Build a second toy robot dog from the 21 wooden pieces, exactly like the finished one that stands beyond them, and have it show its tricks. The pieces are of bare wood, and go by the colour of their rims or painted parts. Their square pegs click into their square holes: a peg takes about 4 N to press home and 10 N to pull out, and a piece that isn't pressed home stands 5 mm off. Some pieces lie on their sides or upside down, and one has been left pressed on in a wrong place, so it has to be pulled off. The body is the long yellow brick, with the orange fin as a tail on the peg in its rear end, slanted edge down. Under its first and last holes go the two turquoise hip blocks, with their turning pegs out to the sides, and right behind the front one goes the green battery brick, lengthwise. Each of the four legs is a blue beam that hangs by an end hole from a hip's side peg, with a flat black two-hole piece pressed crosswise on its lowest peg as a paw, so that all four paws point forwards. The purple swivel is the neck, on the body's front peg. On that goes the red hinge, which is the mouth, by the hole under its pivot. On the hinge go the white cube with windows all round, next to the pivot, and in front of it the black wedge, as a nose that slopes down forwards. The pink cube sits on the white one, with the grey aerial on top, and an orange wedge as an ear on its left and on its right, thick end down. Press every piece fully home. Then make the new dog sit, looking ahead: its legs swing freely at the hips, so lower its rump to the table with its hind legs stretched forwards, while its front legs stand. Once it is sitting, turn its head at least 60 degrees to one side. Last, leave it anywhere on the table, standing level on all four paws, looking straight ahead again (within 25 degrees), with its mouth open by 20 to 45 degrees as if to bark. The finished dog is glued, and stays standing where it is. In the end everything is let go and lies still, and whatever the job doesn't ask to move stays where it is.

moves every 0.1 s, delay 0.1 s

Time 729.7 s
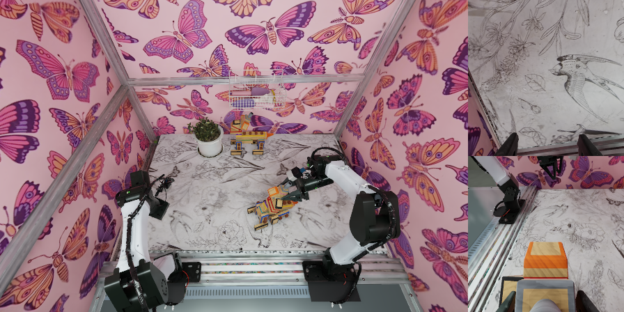C552 R539675342407533484486510599048 L418696333491597523591518461049

R500500499500500499460
R500500499500500499470
R500500499500500500470
R500500499500500500470
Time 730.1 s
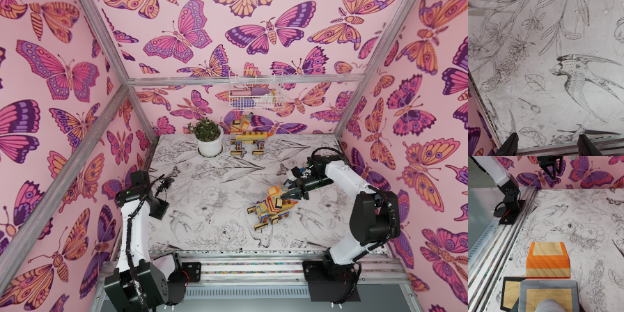C552 R539675342407533484487511598031 L418696333491597523591518461049

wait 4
R500501503499503499490
R499501506498506499490
R499501508497509499490
R499501511496512499490
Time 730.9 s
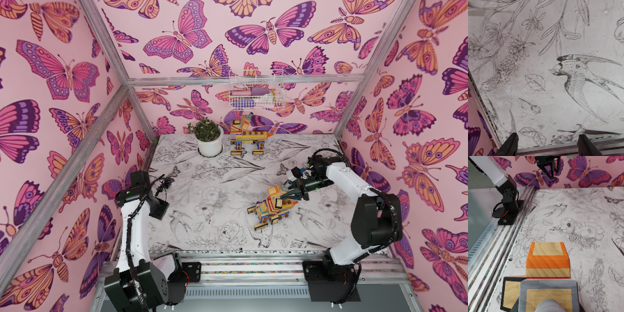C552 R539675341407534486490513599031 L418696333491597523591518461049

R499501512494515498490
R499500513494517498490
R500500513492519498490
R500499513491521497490
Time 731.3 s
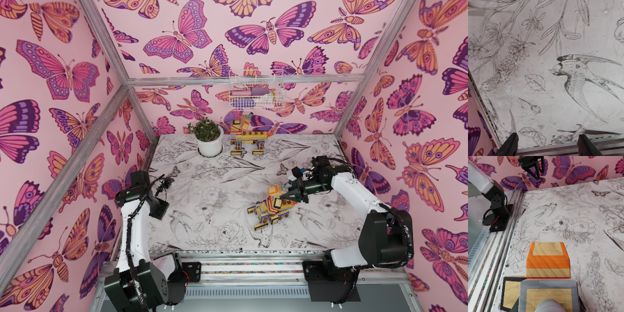C552 R540675341406535497504519598031 L418696333491597523591518461049

R500500514490523497490
R501500515489525496490
R502502515487528496490
R504504516484531495490
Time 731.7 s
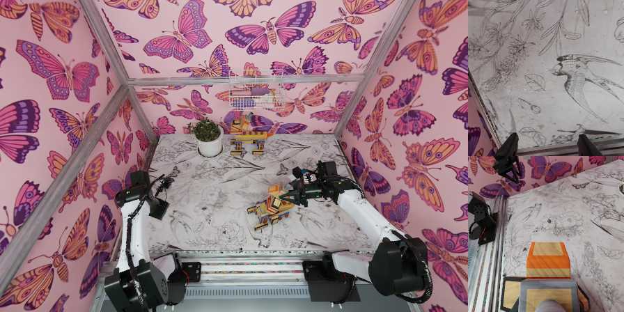C552 R540675341408538511522527594031 L418696333491597523591518461049

R507505516482536494490
R509507516481540494490
R511508515480543493490
R513510515480545493490
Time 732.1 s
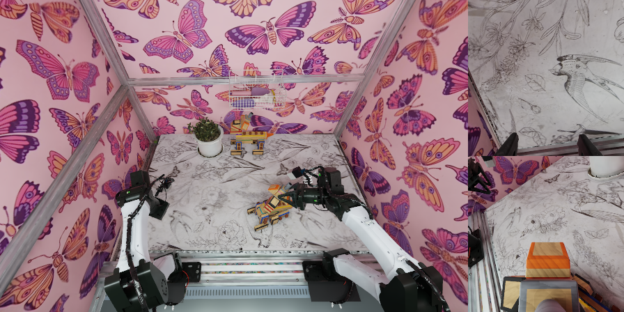C552 R540675341417546532552539576031 L418696333491597523591518461049

R513509514481544493490
R514509512482543493490
R512507510484537494490
R510506509486532494490
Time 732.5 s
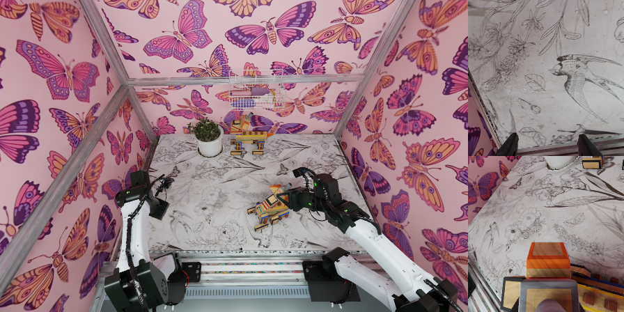C552 R541676341434557550575546547031 L418696333491597523591518461049

R508505507489525494490
R505502507493519495490
R504500507498512494490
R502499507501506492490
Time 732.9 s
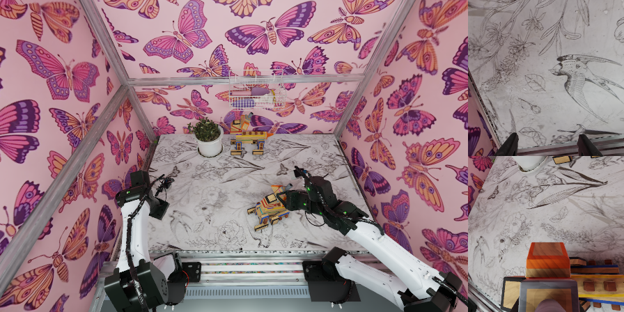C552 R542676341446563556584547528031 L418696333491597523591518461049

R502499507504503489490
R502498507505502486490
R500497506506503484490
R498496505506503482490
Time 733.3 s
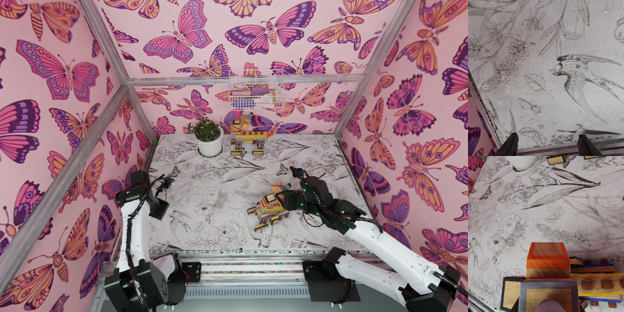C552 R541675341452566558588541525031 L418696333491597523591518461049

R496496504507502482490
R496497504506503482490
R496498503506504482490
R495498503506504482490
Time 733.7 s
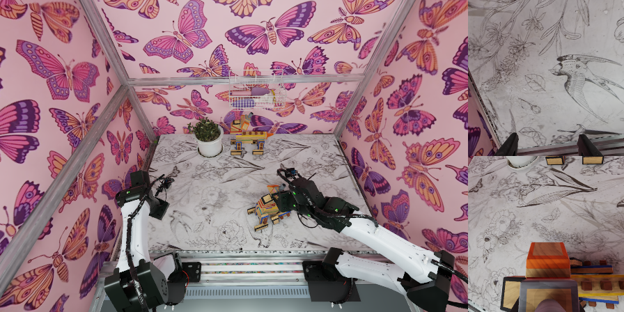C552 R537673340459569560591530528031 L418696333491597523591518461049

R495499502506504481490
R494499502506504481490
R494500502507503481490
R494500502507503481490
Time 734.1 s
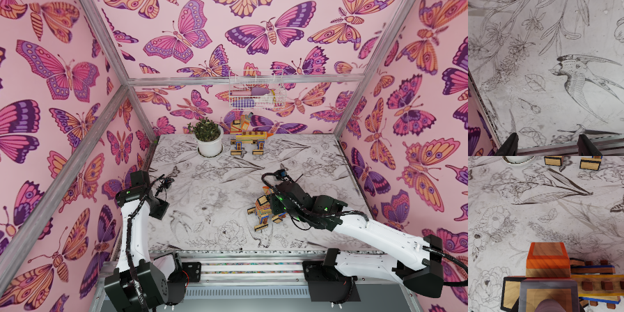C552 R531672338470571563595514529031 L418696333491597523591518461049

R494500502507503481490
R493501502507503481490
R493501502507503481490
R493501502507503482490
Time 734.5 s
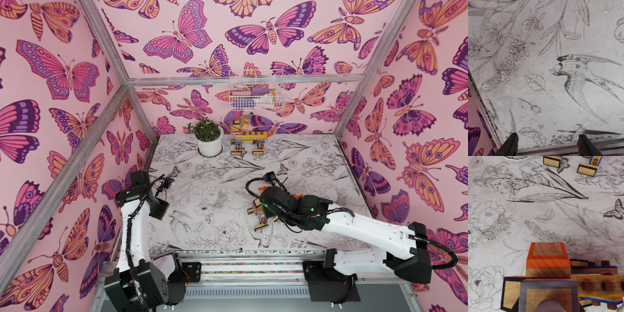C552 R525671336479572566595500530031 L418696333491597523591518461049

R493502502506503484490
R494502502506502486490
R495501503505502489490
R495501503504501491490
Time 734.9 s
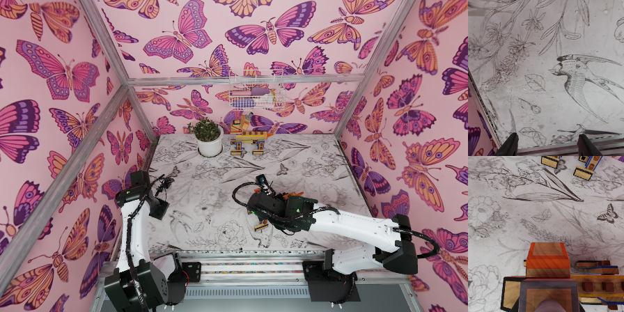C552 R521671335487571569595488530031 L418696333491597523591518461049

R495501504504501492490
R495501504504501494490
R496501504503501495490
R498501504503501495490
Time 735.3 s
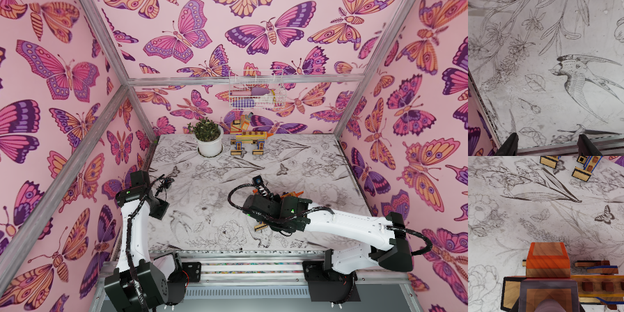C552 R520671334490571570594484530031 L418696333491597523591518461049

R498501505502500496490
R497501505502500497490
R498500505502500499490
R500500505501500501490
R502500505500499502490
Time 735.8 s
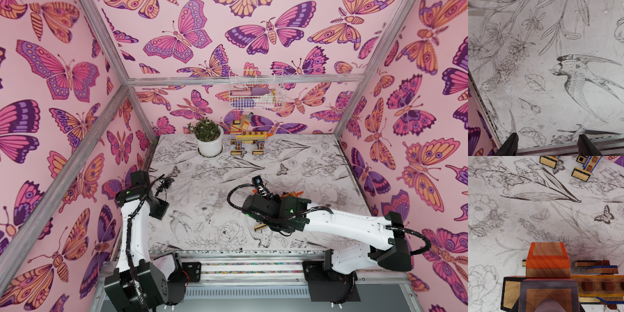C552 R520671334490571570594484530031 L418696333491597523591518461049

R504500506499499504490
R505500505499499506490
R506500505499499508490
R505500505499499508490
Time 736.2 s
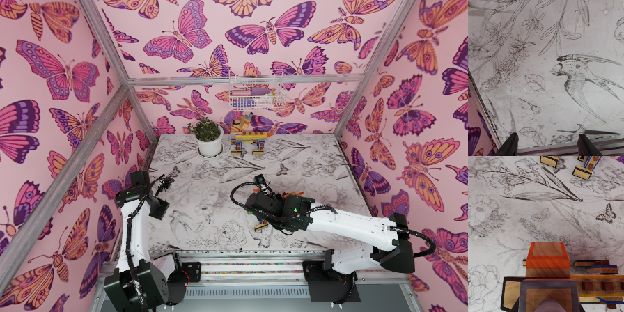C552 R521671335488572569595488530031 L418696333491597523591518461049

R504500504498499508490
R503501504498499507490
R503500504499499507490
R503500504500499505490
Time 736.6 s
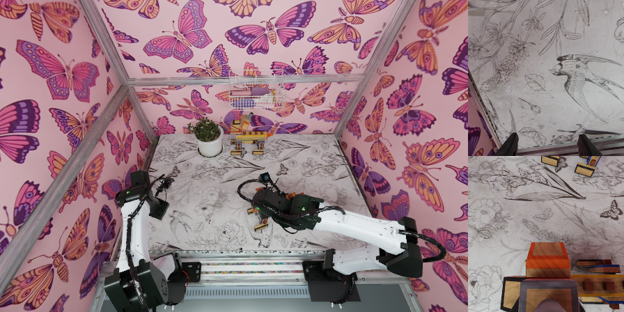C552 R523671336483573567596496529031 L418696333491597523591518461049

R503501504500499504490
R501501503500499503490
R500501503
R499501502
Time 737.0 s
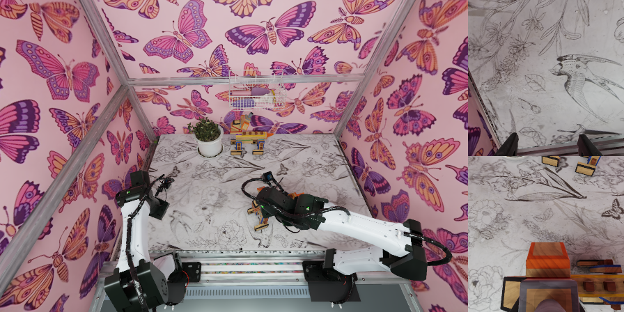C552 R525671336481573566596498529031 L418696333491597523591518461049

R499501502
R499501502
R499501502
R499501502
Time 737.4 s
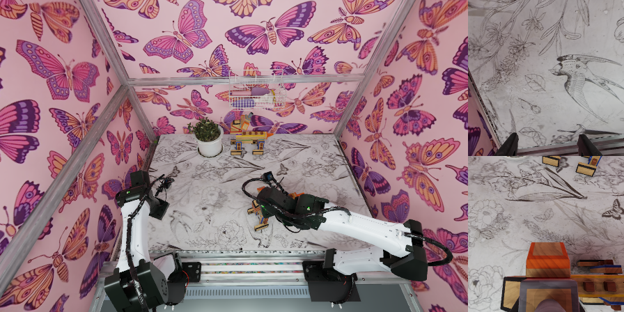C552 R525671336480572566595499530031 L418696333491597523591518461049

R498501502
R498501502
R499501502
R500501502
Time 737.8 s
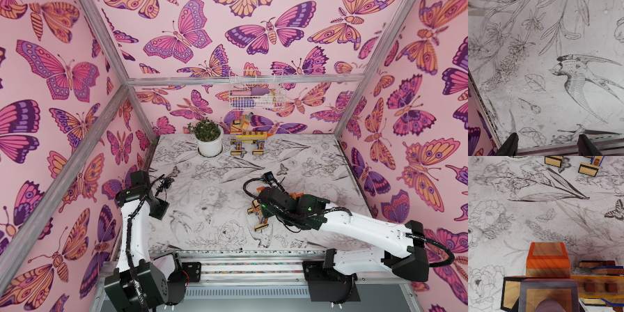C552 R525671336478572566595500531031 L418696333491597523591518461049

R501501502
R501501502
R502501502
R502501502
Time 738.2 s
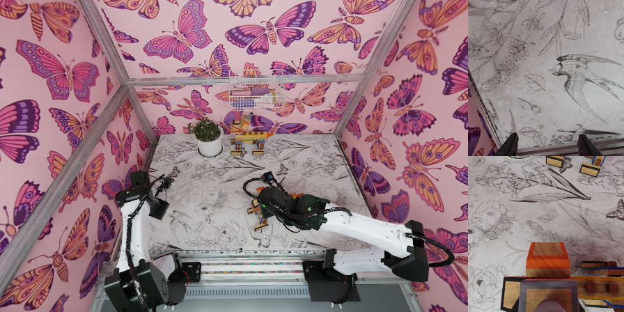C552 R524671336478572566595501531031 L418696333491597523591518461049

R502501502
R502501502
R501501501
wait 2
R501500499500499501490
R500500498498497503490
R500499498496496508490
R499498497494495512490
R498497496492495518490
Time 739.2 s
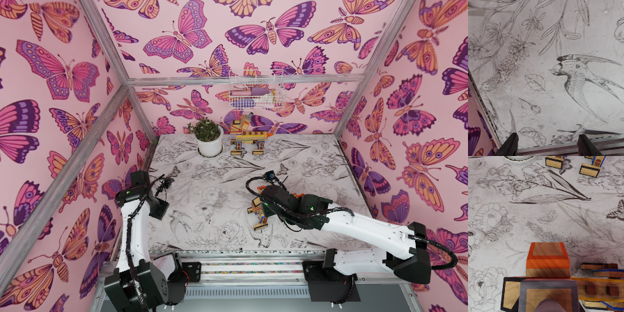C552 R526671337475572565595505531031 L418696333491597523591518461049

R496496495491494522490
R497496495491494524490
R497496495491494524490
R498496496492494523490
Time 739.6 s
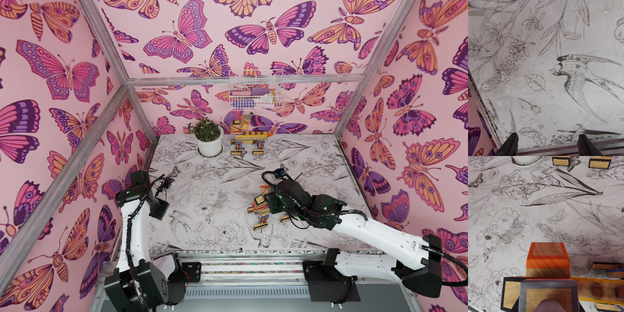C552 R529671338462570560592525530031 L418696333491597523591518461049

R499497496492495522490
R499498496493496519490
R500498497494497517490
R500499497495497512490
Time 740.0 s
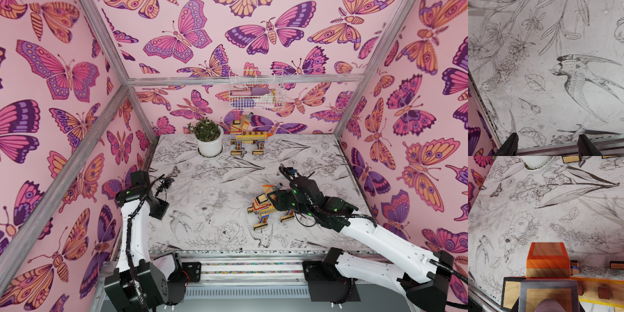C552 R532672339448565555585545528031 L418696333491597523591518461049

R501500497496498509490
R501500497498499506490
R502500497499499504490
R501500497
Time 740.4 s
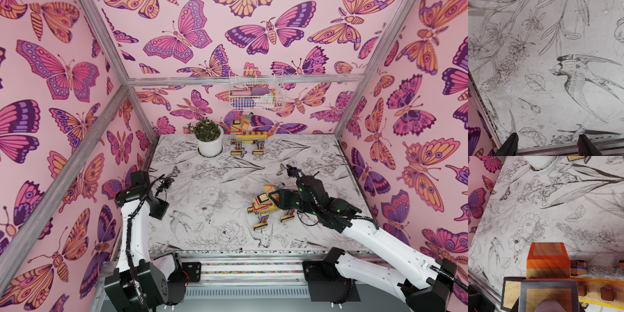C552 R533673340442562553581553526031 L418696333491597523591518461049

R500500497
R500500497
R500499497
R500499497
R500500498
R500500498
R500500498
R500500498
R500499498
R500500498
R500500498
R500500498
R500500498499500500535
R500500498499500500535
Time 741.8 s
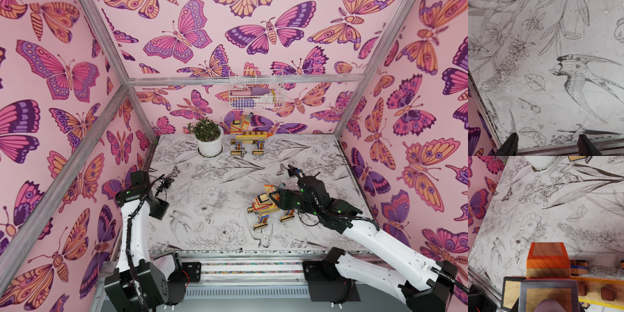C552 R534673340441561553580554526033 L418696333491597523591518461049

R500499498499500500530
R497492502
R497492502502500502500
R497492503502500502500
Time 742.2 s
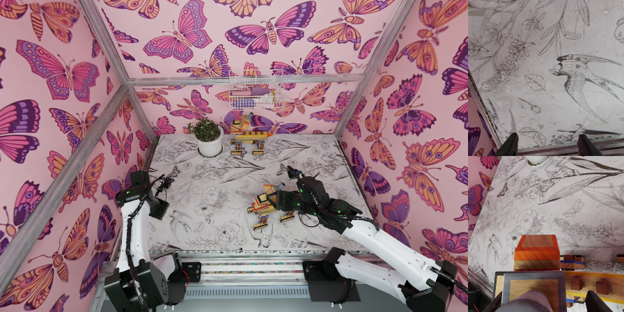C552 R535675339442564551581553525065 L418696333491597523591518461049

R498492503502500502500
R504492496500500500500
R510492489499499499500
R518485481498499498500
R524477476498499498500
R526462474
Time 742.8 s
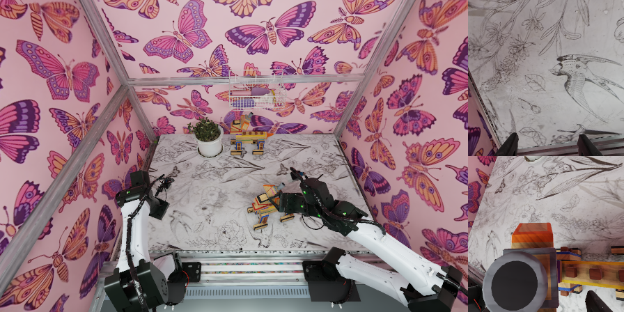C552 R538673335444566550582553523065 L418696333491597523591518461049

R527454473
R523454477500498499500
R520460481501498499500
R515472485500498499500
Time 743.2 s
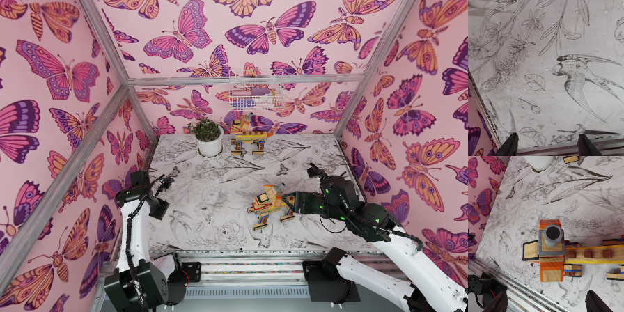C552 R546656329442562553580554524065 L418696333491597523591518461049

R510480489500498499500
R506486493501498499500
R503488496502498500500
R500491499502498500500
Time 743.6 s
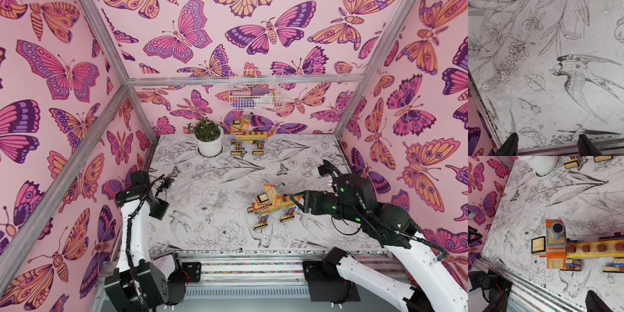C552 R550649326442562553580555524065 L418696333491597523590518461049

R499493500502498500500
R498494500502498500500
R498495501502498500500
R498495501502498500500
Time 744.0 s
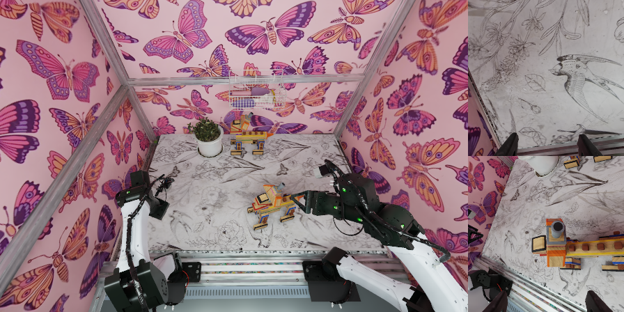C552 R550649325442562553580555524065 L418696333491597523590518461049

R498495502502498501500
R498496502
R498497502
R498497501
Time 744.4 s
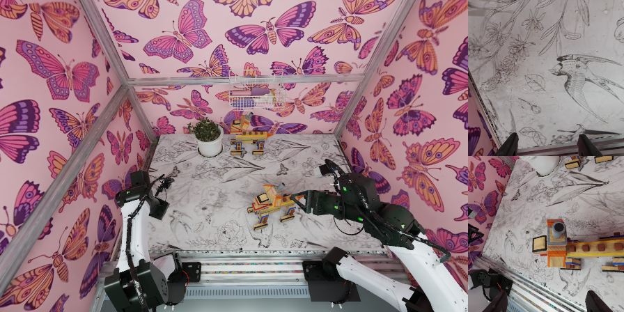C552 R550648325442562553580554525065 L418696333491597523590518461049

R498497501
R499497501
R499498501
R500498501
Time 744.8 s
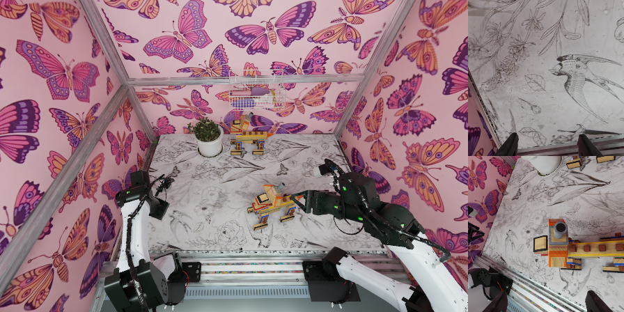C552 R550648325441562552580554526065 L418696333491597523590518461049

hold
hold
hold
hold
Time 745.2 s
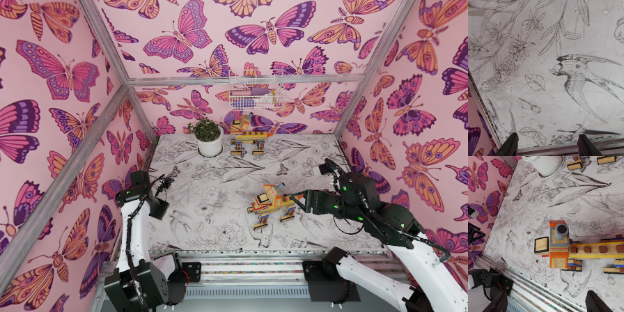C552 R550648325441561553580555526065 L418696333491597523590518461049

hold
hold
hold
hold
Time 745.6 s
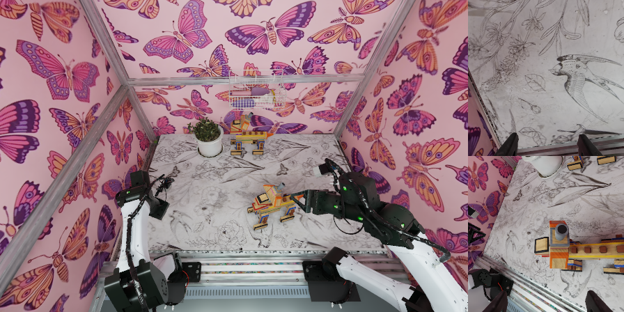C552 R550648325441561553580555526065 L418696333491597523590518461049

hold
hold
hold
hold
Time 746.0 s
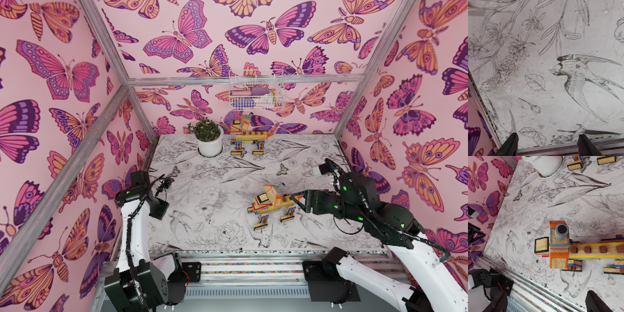C552 R550648325441561553580555526065 L418696333491597523590518461049

hold
hold
hold
hold
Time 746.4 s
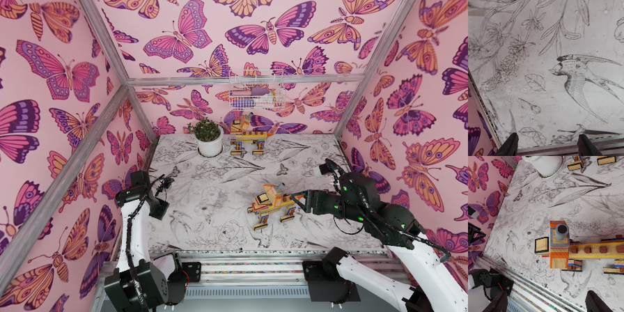C552 R550647325441561553579555526065 L418696333491597523590518461049

done
